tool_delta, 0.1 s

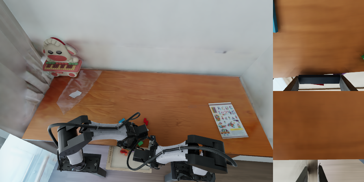R 94 933 168, 3 97 25, 100 -1 -7, 14. L -50 890 216, -6 100 -2, 97 5 -24, 59. Camera 906, 1 82 57, 100 -1 0

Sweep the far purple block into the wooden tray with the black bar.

R500500500500500500486 L495500477495503495486
